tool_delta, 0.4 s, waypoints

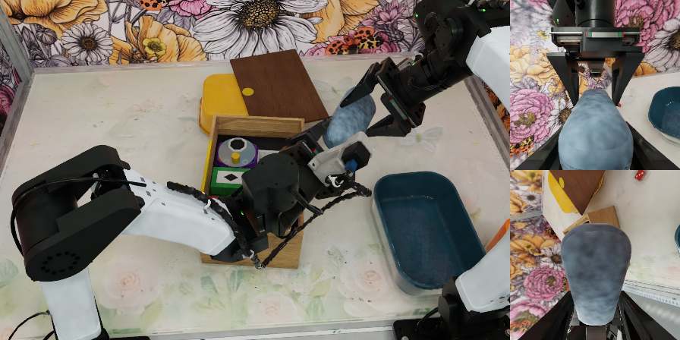R 169 554 542, -66 75 9, 65 63 -44, 61. L 134 566 507, 60 -5 80, 64 62 -44, 63. Camera 813, 0 79 61, 100 0 0

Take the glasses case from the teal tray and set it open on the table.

R502498490501501498460 L489499501502495502459
